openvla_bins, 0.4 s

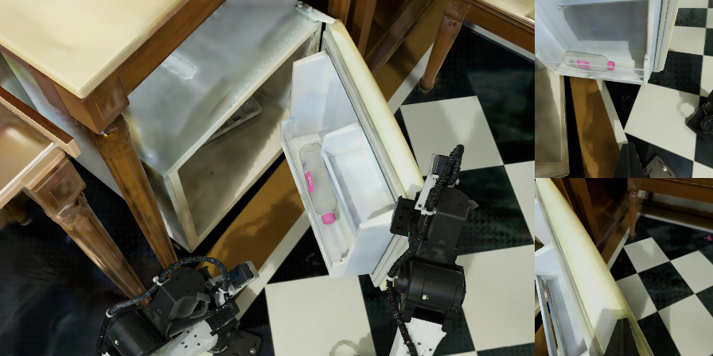R 265 29 947, 19 -48 86, 97 20 -10, 0. L -46 196 1040, 68 -21 70, 51 82 -25, 0. Camera 1325, 0 -45 -89

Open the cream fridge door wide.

188 96 151 126 145 160 0 128 128 128 128 128 128 0
